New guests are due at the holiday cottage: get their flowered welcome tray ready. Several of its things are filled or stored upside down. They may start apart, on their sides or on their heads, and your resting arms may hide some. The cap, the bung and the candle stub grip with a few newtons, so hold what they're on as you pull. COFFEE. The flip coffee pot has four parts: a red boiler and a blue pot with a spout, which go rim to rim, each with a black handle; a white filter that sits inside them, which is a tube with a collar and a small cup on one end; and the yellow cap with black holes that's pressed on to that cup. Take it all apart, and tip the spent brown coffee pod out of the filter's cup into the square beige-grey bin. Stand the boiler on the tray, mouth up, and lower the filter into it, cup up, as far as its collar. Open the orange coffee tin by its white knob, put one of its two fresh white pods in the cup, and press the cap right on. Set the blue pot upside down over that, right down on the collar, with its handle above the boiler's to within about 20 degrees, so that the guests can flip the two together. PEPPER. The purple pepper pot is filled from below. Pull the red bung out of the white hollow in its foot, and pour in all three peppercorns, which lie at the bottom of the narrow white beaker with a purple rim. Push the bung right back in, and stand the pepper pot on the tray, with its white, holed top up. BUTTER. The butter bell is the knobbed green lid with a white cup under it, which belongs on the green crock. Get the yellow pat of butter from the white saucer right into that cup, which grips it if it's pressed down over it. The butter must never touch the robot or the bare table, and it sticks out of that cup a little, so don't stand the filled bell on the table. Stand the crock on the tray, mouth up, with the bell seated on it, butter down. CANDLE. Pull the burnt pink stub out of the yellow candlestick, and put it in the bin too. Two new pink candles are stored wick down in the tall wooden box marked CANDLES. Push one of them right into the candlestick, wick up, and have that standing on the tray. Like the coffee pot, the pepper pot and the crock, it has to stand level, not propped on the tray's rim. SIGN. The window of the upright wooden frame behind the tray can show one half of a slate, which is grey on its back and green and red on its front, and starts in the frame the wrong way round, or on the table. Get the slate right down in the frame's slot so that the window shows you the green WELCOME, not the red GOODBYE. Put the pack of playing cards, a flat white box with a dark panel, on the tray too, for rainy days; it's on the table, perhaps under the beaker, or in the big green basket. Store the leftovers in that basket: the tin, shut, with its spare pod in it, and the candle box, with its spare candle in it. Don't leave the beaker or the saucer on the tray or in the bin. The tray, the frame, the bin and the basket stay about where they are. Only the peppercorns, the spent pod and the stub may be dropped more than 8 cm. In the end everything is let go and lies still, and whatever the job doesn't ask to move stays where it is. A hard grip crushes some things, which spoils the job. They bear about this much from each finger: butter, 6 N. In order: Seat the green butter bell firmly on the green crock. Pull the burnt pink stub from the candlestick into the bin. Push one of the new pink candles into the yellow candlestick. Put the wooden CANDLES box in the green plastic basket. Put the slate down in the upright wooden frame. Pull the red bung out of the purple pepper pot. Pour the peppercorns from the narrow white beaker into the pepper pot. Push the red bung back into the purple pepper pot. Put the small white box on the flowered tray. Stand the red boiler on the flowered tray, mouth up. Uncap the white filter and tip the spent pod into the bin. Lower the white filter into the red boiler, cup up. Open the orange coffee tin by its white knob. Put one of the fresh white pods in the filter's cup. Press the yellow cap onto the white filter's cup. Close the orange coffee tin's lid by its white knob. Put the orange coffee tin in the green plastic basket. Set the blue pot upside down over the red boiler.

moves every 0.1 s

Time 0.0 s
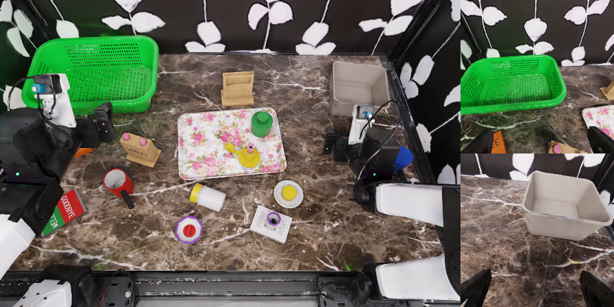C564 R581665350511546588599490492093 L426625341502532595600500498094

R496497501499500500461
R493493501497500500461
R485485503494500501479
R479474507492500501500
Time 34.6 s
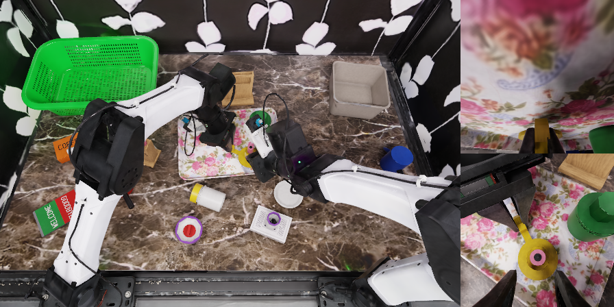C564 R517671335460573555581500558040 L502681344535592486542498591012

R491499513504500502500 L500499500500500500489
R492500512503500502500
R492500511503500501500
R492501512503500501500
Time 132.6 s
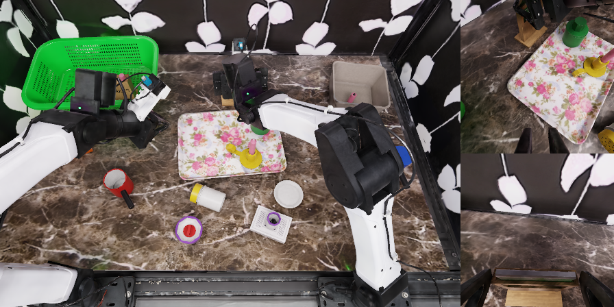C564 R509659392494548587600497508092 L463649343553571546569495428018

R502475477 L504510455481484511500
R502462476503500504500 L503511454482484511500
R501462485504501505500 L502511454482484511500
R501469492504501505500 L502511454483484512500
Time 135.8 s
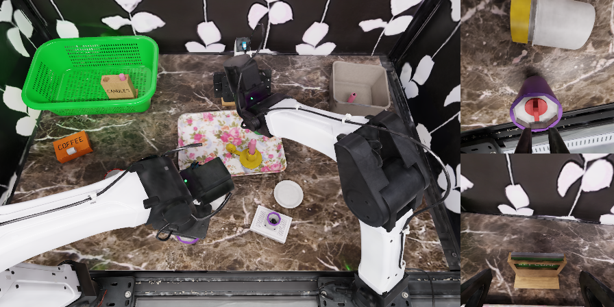C564 R509650385493545589600500508092 L478661284503600500598497479018

L497499500
hold
hold
hold
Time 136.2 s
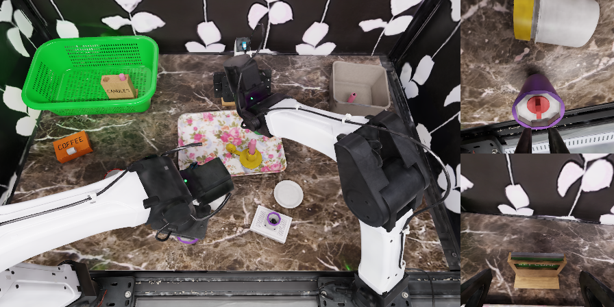C564 R509650385493545589600500508092 L478661284502600500598498479018

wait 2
L499505502501498500500
L498509504500495500500
L498511504500495500500
L498514502500496500500
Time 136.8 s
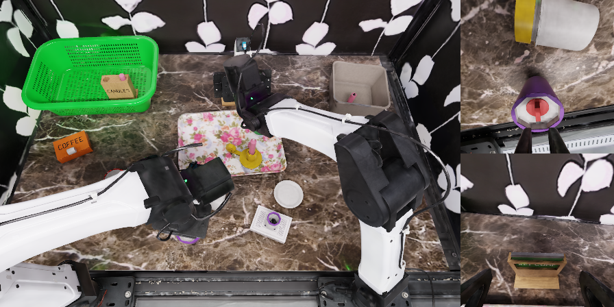C564 R509650385493545589600500508092 L478662284502600500598498481018

L497514501
L498513501
L498511501
L498511501
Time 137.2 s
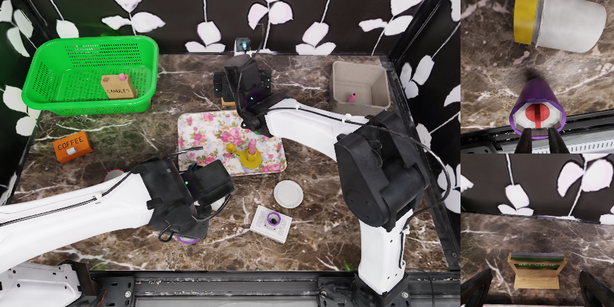C564 R509650385493545589600500508092 L478664284502600501598498482018

L497511501
L497511501
L497512501
L497512501
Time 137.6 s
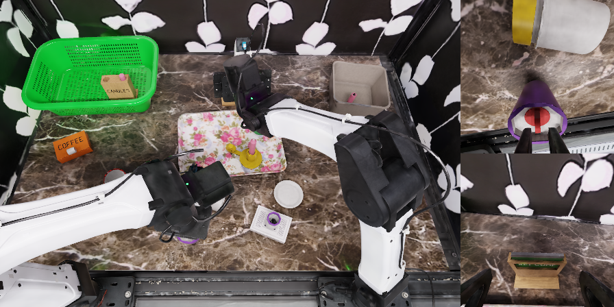C564 R509650385493545589600500508092 L478665284502600501598498482018

L497512500
L497511500
L496511500
L497511501
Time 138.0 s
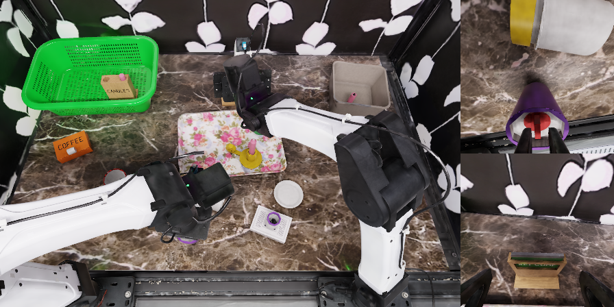C564 R509650385493545589600500508092 L479666284502600501598498482018

L496510500
L497509500
L496507500
L496507500
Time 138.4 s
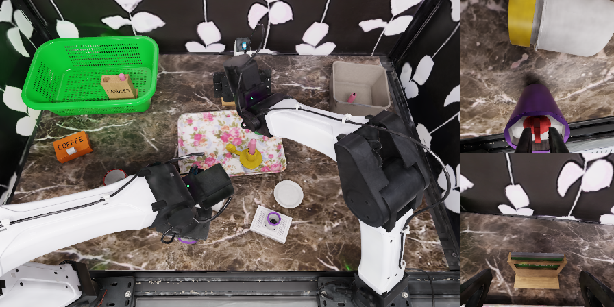C564 R509650385493545589600500508092 L479667284502600501598498482018

L496507500
L496507500
L497505500
L498503501
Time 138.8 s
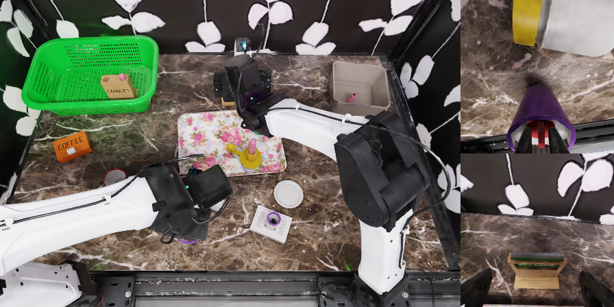C564 R509650385493545589600500508092 L478669284502600500599498483018

hold
hold
hold
hold
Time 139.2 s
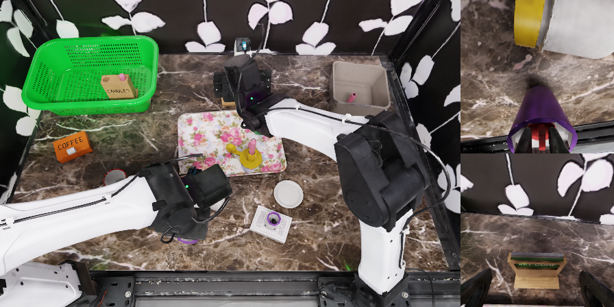C564 R509650385493545589600500508092 L478669285502600500599498483018

L500500499500500501482
L500500499500500501482
L500500499500500501495
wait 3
L500496500
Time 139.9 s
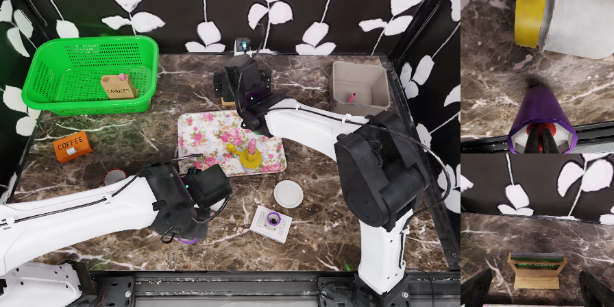C564 R509650385493545589600500508092 L478669285502600500599498484005

L500493501500500500496
L500487500
L501482499500501499496
L503474500
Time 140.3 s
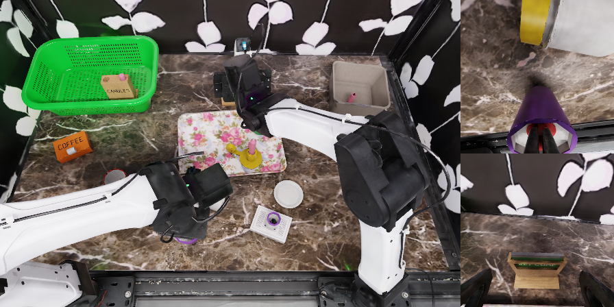C564 R509650385493545589600500508092 L477667285500600500599500484005

L503468500
L502473500
L501480499
L500486498
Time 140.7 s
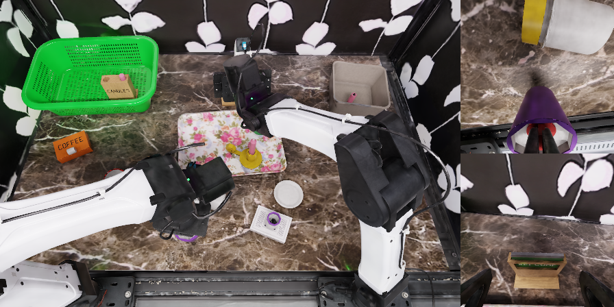C564 R509650385493545589600500508092 L477663285499600499599501484005

L501488499501501497496
L503488500502501497496
L504488500502501496496
L504489500502501496496
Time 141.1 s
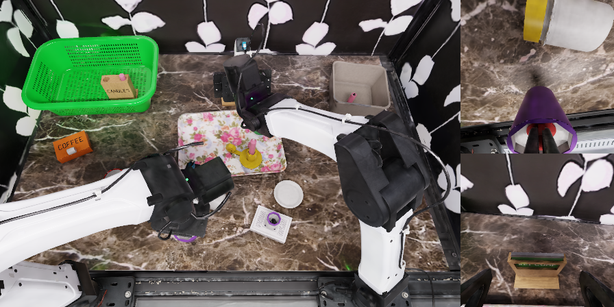C564 R509650385493545589600500508092 L477661285500600500599500484005

L503493500501501497496
L502497500
hold
hold
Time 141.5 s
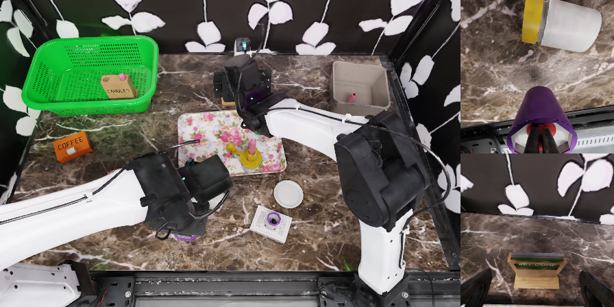C564 R509650385493545589600500508092 L477660285502600501599498484005

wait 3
R510495499499501499500 L507494503502501498496
R521490499 L514486505505501495496
R530482496498501499500 L523478509508502492496
R538474493498501499500 L528475511510502490496
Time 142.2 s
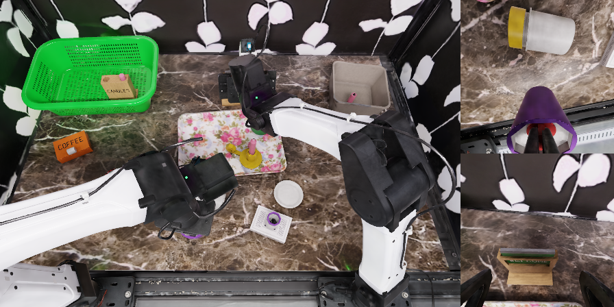C564 R514651384494549587600499507092 L482655285507600504598494480005

R539464491499501499500 L532474514513502488496
R537461490499500500500 L535475517514502487496
R534467489498499499500 L538476519515502486496
R534474488497499498500 L542476521516502484496
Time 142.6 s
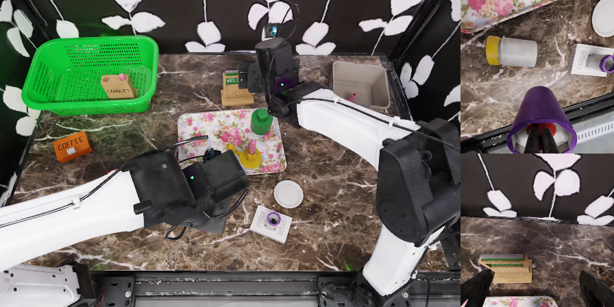C564 R526640383496549587600499505092 L492648288518597514596486475005

R525485483494500500481 L544478522517502483496
R515492479493500502481 L546480523518502482496
R508497470489501505490 L549482524518503482496
R508500462487502509500 L552483525519503481496
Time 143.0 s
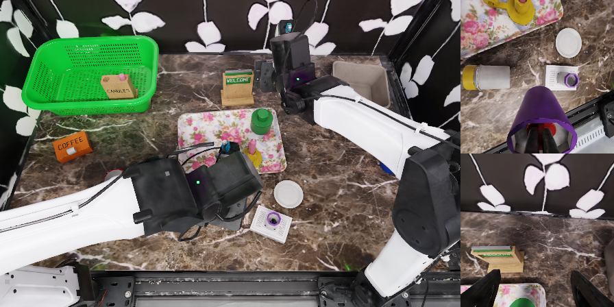C564 R531639379496556583600501504074 L503644292533591526592476468005

R509500455483504512500 L551488525518503482496
R510500451481505514500 L548492524518502482496
R509501450479506515500 L534495519513501486496
R509505449478506516500 L522498514509500491496
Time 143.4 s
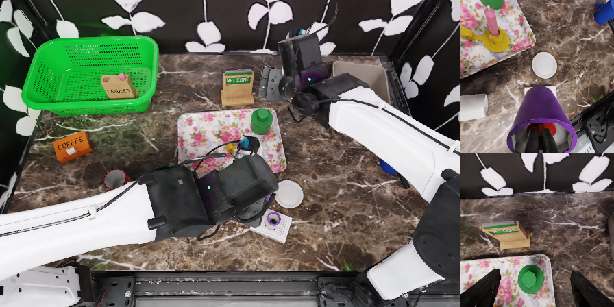C564 R533638366491568573599513499074 L514642296545582535587468462005

R508507450477506516500 L513498511506499494496
R508507451476507516500 L510499510505499496496
R507507452476507516500 L508501508504499497496
R505505452476507516500 L507501508504499497496
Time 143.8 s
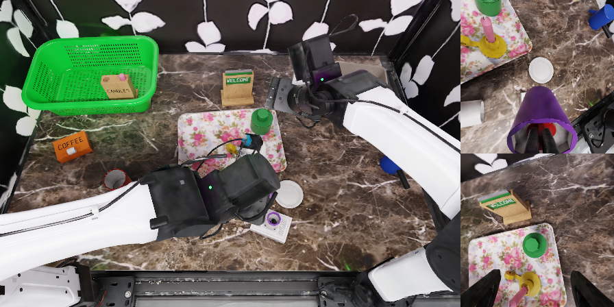C564 R535642354485581557596526488074 L515641297547580537586467461005

R504501454477507516500 L506501506503499497496
R503498456477507517500 L504500505503499498496
R501496458478506517500 L503499503
R500494459478506517500 L502499502
